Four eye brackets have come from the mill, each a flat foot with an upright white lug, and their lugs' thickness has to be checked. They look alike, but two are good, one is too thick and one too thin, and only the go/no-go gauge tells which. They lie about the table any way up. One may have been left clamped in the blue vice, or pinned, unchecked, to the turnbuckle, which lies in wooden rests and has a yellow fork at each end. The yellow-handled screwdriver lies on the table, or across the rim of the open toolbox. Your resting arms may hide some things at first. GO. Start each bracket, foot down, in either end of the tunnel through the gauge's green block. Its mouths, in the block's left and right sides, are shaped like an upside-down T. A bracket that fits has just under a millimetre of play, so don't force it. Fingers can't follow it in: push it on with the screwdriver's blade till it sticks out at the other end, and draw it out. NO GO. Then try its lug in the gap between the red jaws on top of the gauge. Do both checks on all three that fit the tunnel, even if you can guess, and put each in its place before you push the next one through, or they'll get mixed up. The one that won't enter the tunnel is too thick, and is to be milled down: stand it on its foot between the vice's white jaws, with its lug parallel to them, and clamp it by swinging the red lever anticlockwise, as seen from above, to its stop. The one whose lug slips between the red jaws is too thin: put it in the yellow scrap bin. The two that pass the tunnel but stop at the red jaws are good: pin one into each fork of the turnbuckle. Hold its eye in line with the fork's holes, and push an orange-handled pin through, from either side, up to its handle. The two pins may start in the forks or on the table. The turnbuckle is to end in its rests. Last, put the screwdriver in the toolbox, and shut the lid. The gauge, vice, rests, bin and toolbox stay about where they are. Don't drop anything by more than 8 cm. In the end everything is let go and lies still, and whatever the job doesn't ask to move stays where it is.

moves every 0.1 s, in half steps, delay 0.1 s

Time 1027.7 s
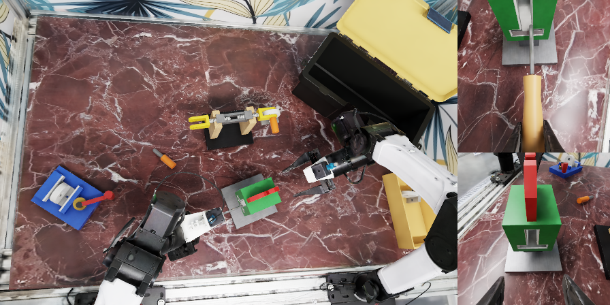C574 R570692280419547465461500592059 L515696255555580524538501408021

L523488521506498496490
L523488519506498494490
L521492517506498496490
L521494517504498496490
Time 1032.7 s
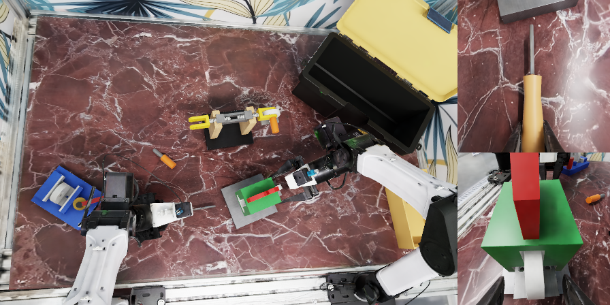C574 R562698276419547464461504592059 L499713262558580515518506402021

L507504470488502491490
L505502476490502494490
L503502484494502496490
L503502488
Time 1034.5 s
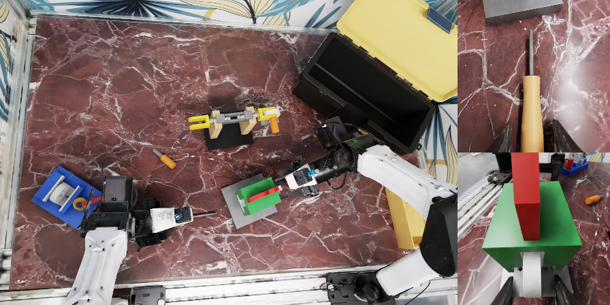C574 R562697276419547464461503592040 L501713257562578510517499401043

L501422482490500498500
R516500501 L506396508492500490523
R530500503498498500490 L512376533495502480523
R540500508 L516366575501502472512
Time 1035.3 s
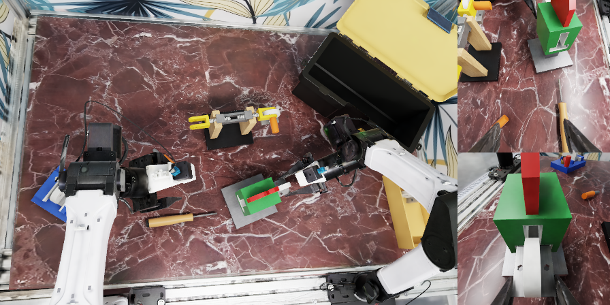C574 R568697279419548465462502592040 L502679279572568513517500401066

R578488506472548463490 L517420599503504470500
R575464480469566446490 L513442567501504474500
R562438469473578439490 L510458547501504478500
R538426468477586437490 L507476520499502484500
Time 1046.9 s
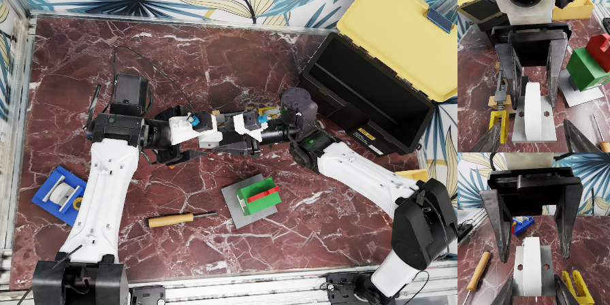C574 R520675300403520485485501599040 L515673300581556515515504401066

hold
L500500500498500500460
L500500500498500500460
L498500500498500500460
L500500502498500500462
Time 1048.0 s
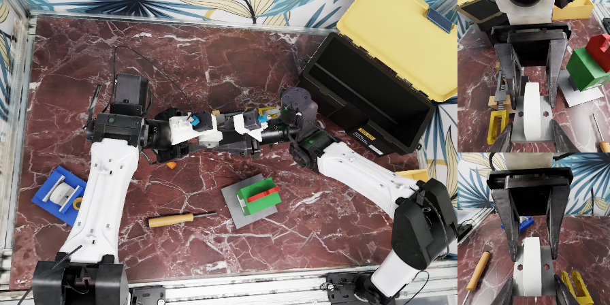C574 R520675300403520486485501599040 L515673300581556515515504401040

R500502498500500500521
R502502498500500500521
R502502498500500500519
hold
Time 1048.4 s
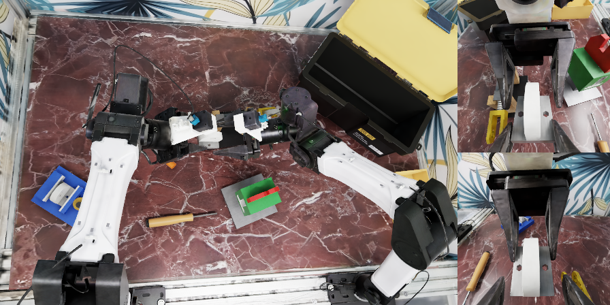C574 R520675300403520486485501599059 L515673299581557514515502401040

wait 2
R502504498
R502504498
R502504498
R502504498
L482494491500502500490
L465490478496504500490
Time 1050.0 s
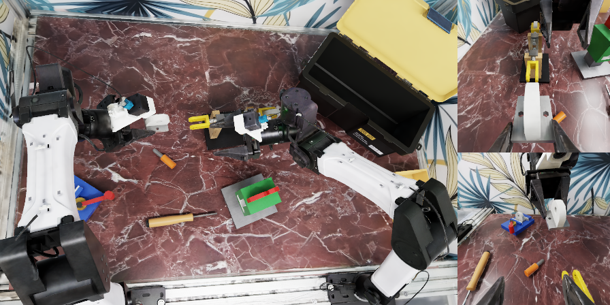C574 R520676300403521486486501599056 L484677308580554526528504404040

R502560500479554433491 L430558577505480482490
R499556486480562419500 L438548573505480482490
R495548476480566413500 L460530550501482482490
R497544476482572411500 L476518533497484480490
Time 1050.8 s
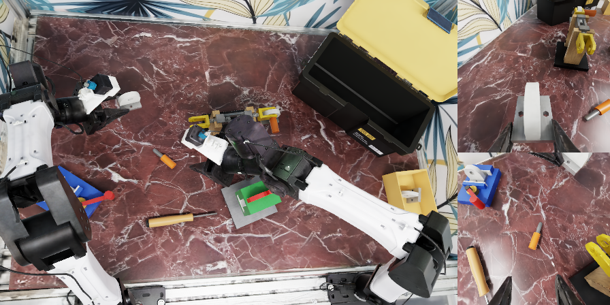C574 R509684290437575518537509593044 L469690324580546539544502410040

R493606488481550433500 L504502494494498490490
R486594497486540449500 L504502492494498490490
R492572510494532468500 L504502492494498492490
R491552520499526480500 L504506492494500494490
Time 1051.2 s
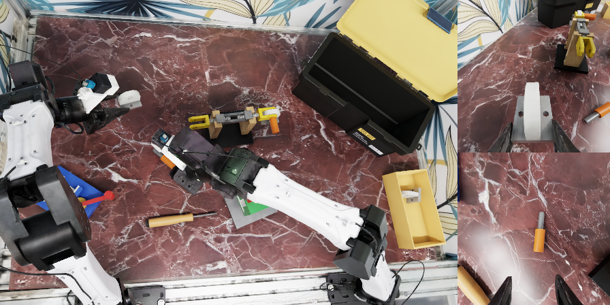C574 R501697288462590521555504583044 L469690324580544540544500410040

R503532514501518486500 L504506494
R504518508500512490500 L502504496
R510514502500508490500 L502502496
R508512502502506492500
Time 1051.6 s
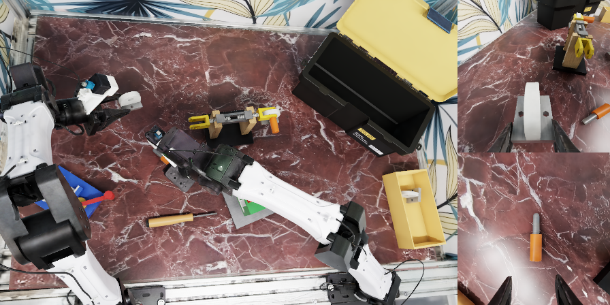C574 R499700290467592522560503580044 L470691324581543539544497410040

R508514502502506492500
R508516500502506492500
R506516500500504492500
R502512500
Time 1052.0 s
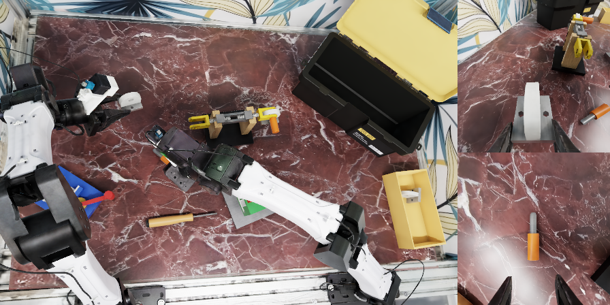C574 R500701291469592523562501579044 L470691323581543539544496410040

hold
R500496500
R500492500
R498492500
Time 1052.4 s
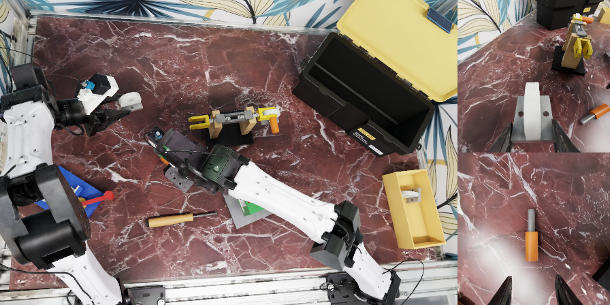C574 R501703290472593523563499578044 L470691323582543539544496410040

R498492500
R498494500
R496492500
R498494500
R498494500
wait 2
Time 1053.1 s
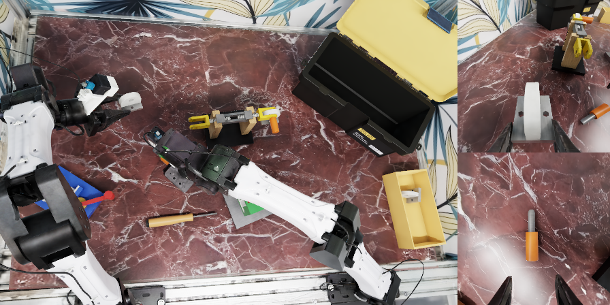C574 R501703290472593523563499578044 L470691323582543539544497410040

hold
hold
R498496500
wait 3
R490514506502502504500
R479530511502504504500
R477544513
R479558513
R483568513
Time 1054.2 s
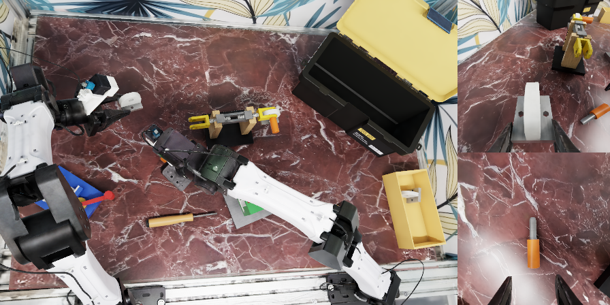C574 R498703292469592525563500578044 L470691323582543539544497410040

R485566511
R490548510
R494532508
R498522506
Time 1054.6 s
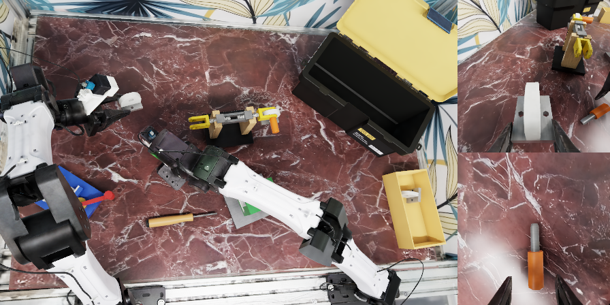C574 R496710293470592524563500578044 L470691323582543539544497410040

R500522506
R500522506
R500522506
R502522504
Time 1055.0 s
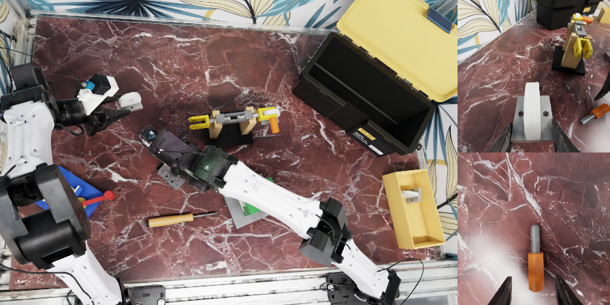C574 R496710293469592525563500578044 L470691323582543539544497410040

R504520502
R504512502
R504504504
R504504502
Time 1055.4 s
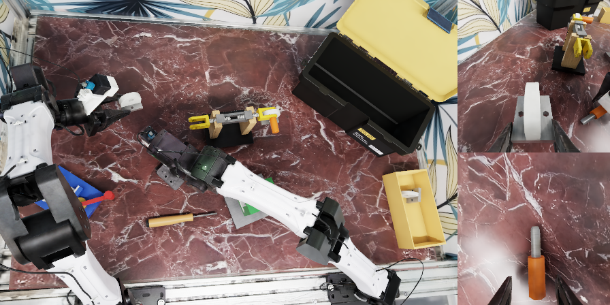C574 R495712293470592524564500577044 L470691323582543539544497410040

R504504502
R504502502
R504502502
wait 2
R504506500502500500500
R506510502
R506506502
R502492502
R504492498
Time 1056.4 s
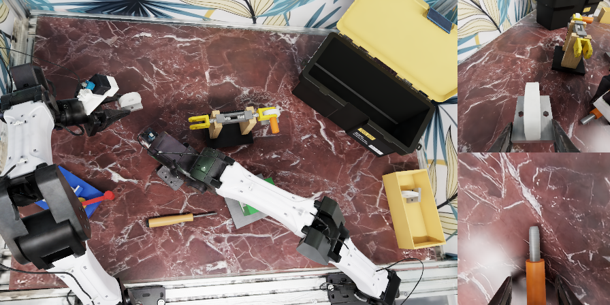C574 R495714293470592525564500577044 L470691323582543539544497410040

R506492498
R508492496
R508492496
R508494496
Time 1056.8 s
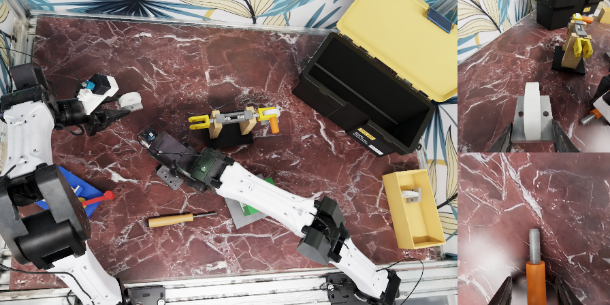C574 R495714294469592526564500577044 L470691323582543539544497410040

R508494496
R506492496
R504492498
R504492498
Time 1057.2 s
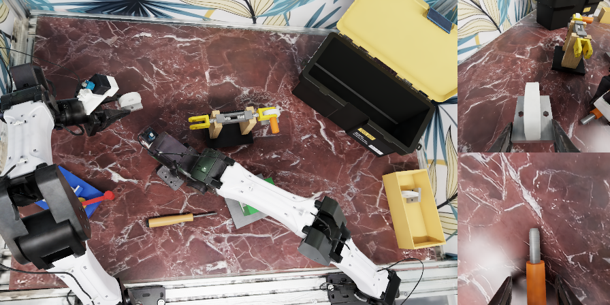C574 R495714293469592526564500577044 L470691323582543539544497410040

R504492498
R502492500
R500492500
R496492502
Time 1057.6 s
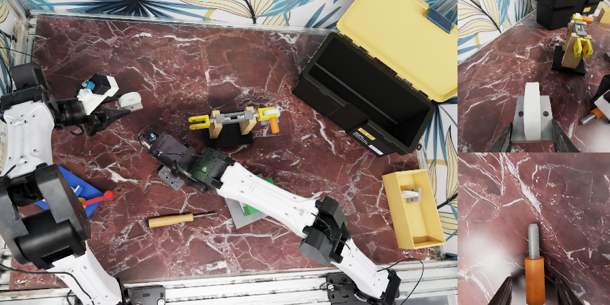C574 R496714293471592525564499577044 L470691323582543539544497410040

R496492502
R494492504
R494492504
R494494502
R494494502
R496494502
R496494502
R496494502
R496494502
R498494504
R498494504500500504460
R496494502500500504460
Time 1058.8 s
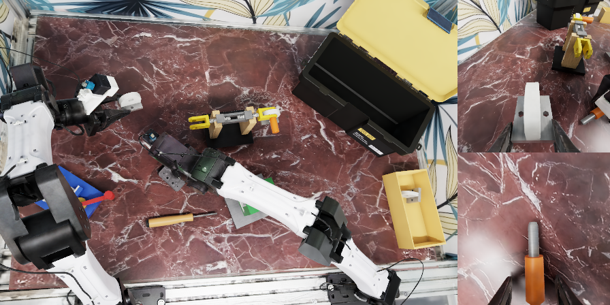C574 R497714293471592525564499577033 L470691323582543539544497410040

R496496502500500502478
R496498500500500502484
R496500500500500502484
R498500500500500502484
R496500500
hold
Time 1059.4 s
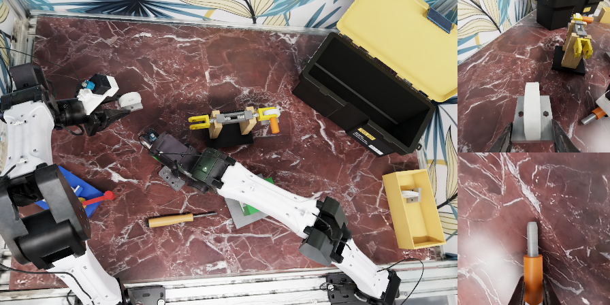C574 R496714293471592525564499577016 L470691323581543539544497410040

hold
hold
R504484498498500498490
R510468494
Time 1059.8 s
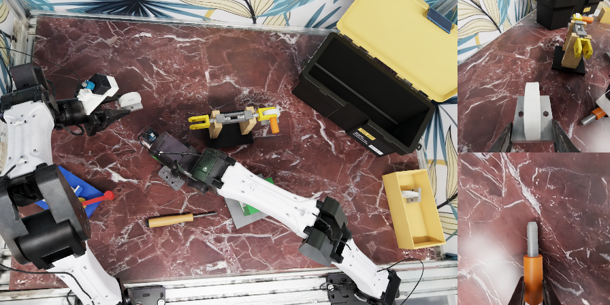C574 R496714293470592525564499577016 L470691323581543539544497410040

R504440496496506502490
R498422500496512510490
R482392503490530532490
R476384501484546549490
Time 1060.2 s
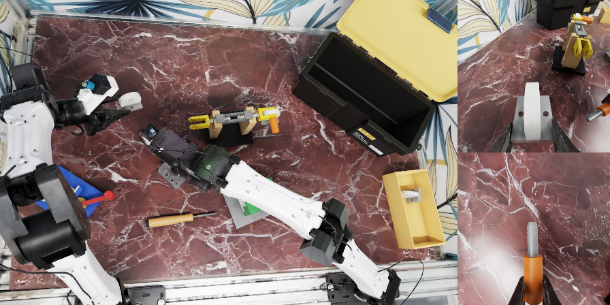C574 R495705294468591526566502576016 L470691323581543539544497410040

R476390495475562567490
R470402493468570581490
R482434491464572582490 L513506487504508502490
R488452491464570582490 L527512473506516504490
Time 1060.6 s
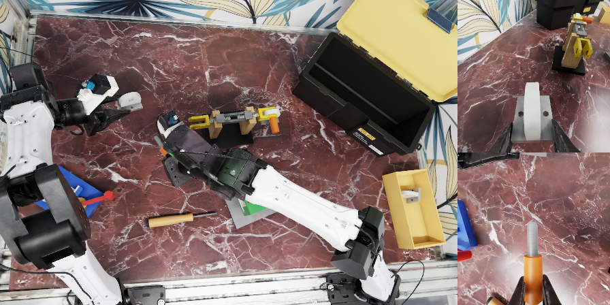C574 R496689291451583529580528553016 L470691323581543539544497410040

R518480503469560567490 L557524449504524504490
R541492516473550555490 L582536428500528502490
R553498529480538537490 L600538429500530502490
R556504533485528523490 L601526445506528504490
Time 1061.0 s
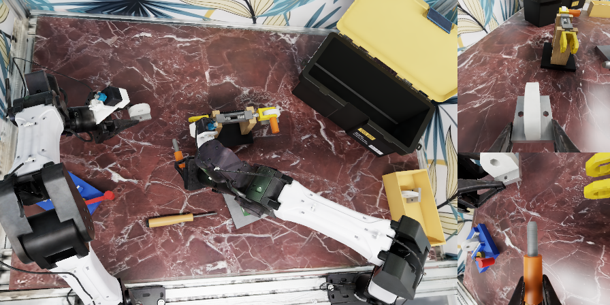C574 R504690289440574532580555523016 L477695317585544531535498406040

R541500530491514516490 L585510474510520504490
R531504522496506510490 L572504491508512504490
R513504513498502508490 L554502499504504502490
R500502504 L544502496498502500490
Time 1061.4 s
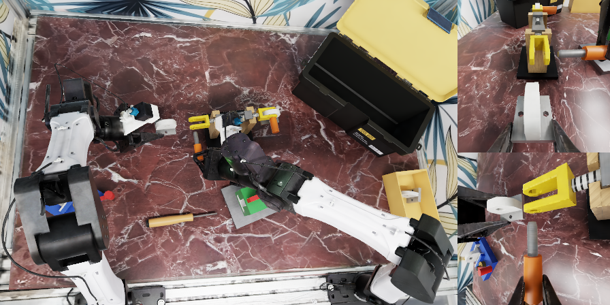C574 R513690294439571535578561512016 L492698313587544521523502403040

R492500500 L526502495
R492502500 L514500495
R494502500 L506500492
R494504500 L504500490
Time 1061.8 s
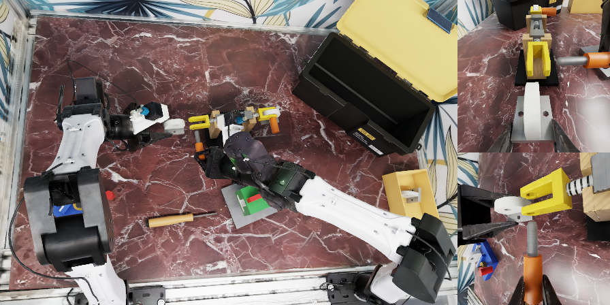C574 R513690294438570535577562512016 L496698313587544521523502403040

R496504498 L504500490
R498506498 L505500488
R500506500 L504500490
R500506500 L504498494
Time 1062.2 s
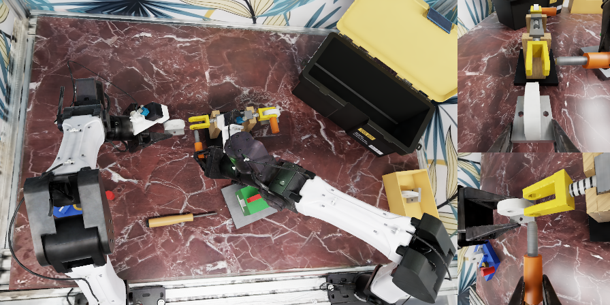C574 R512690294437570535577563512016 L496698313587544521523501403040

R500506500
R500506500
R500506500
R500506500
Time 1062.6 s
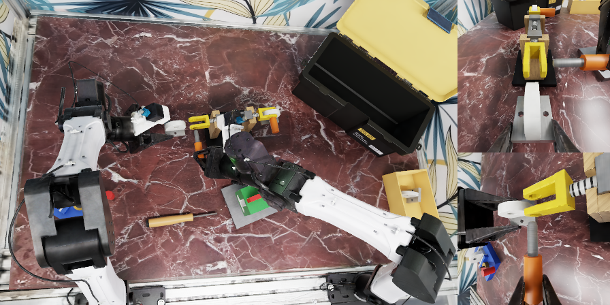C574 R512690294437569535577563512016 L496698312587545521523500403040

R500506500
R500506500
R500506500
R500506500
R500506500
R500506500
R500506500
R500504500
R500506500
R500504500
R500504500
R502504500
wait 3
R498500504504498506490 L508498500502500502490
R494498508505496512490 L516494501502502504490
R496504506503494514490 L514494501
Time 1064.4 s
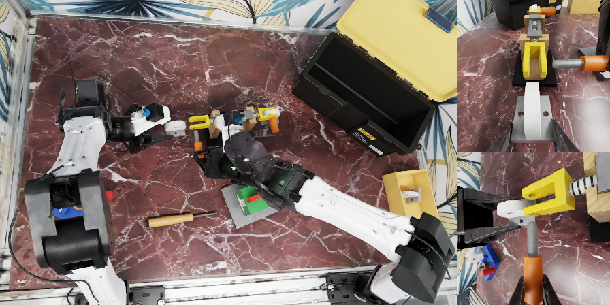C574 R512690294437569535576564512016 L497698312587545521523501403040

R500506506503494514490 L508496502
R500502506503496512490
R498496504504496508490
R492488504504496508490
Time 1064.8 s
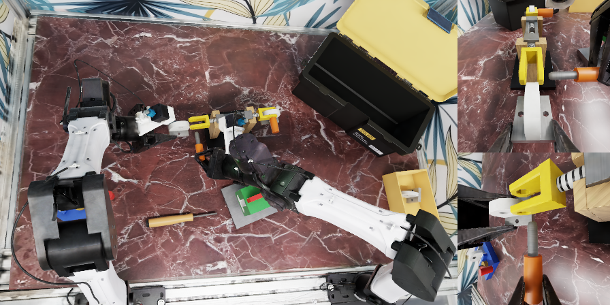C574 R513693294434567533573567513016 L498697312587546520522502402040

R494486504504498506490
R496488504504498504490
R498490504
R498492504
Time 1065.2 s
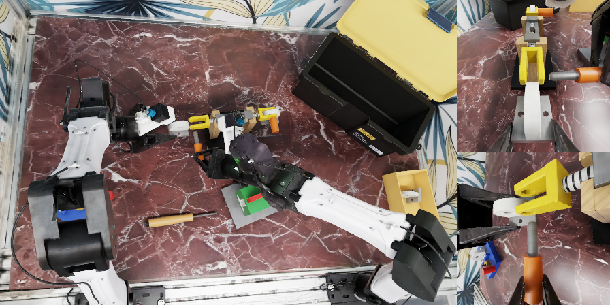C574 R512692295432565533572568514016 L498697312587546520522501402040

R500494502
R500496502
hold
hold
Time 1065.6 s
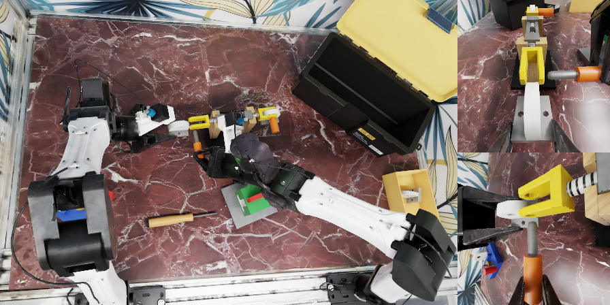C574 R512692295431564534571569515016 L498697312587546520522501402040

hold
R502498500 L506498502
R504496500500502502490 L512498505
R504496500 L512498505
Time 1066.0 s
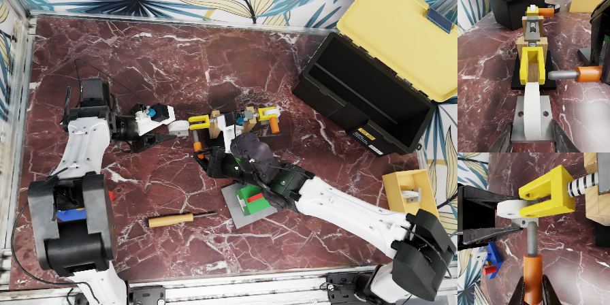C574 R512692295431564534571568515016 L498697312586546520522501403040

R502494502 L518498503
R498488506 L522498503
R498486508 L520498501
R496486506 L518498501
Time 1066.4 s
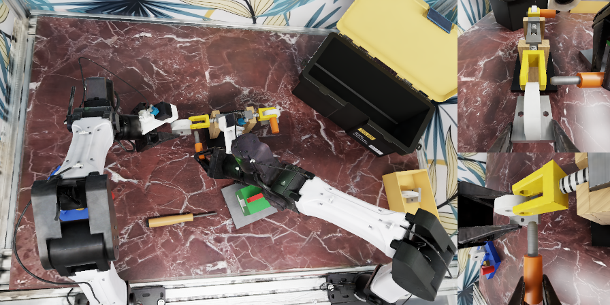C574 R513693295432565534572568514016 L500697313586546520522501403040

R496486504 L518500501
R494486504 L516500501
R494486504 L518500501
R494486504 L520498503
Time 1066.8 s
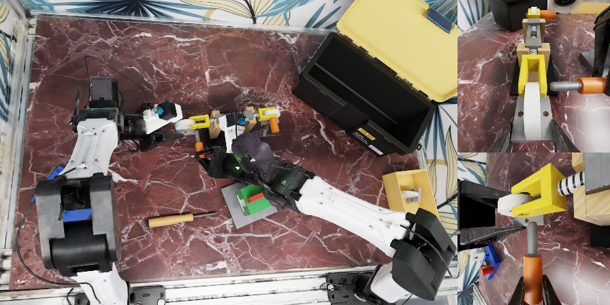C574 R513693295432565534572568514016 L503697313587546520522500403040

R494486504 L518498503
R494488504 L520498503
R494488502 L520498503
R496492502 L516498501
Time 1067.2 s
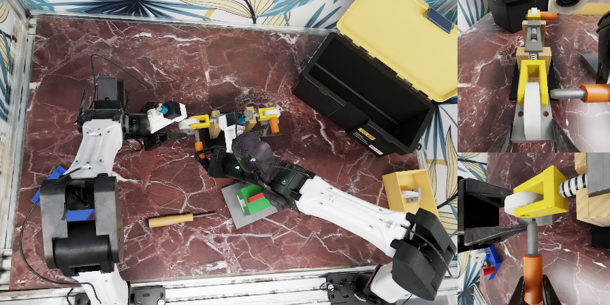C574 R513692296431564534571568514016 L505697314587546520522500403040

R498494500 L512498501
L506498500
L504498500
L504498500
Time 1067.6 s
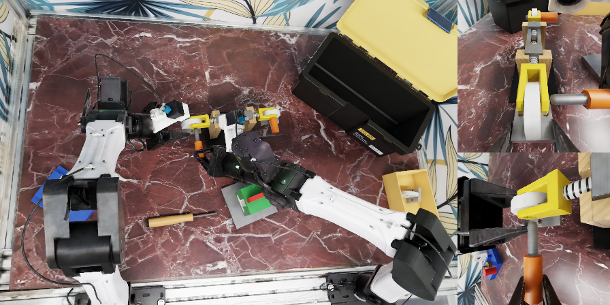C574 R513692296431564534571569514016 L506697314587546520523500403040

L504498500
L504498500
hold
hold
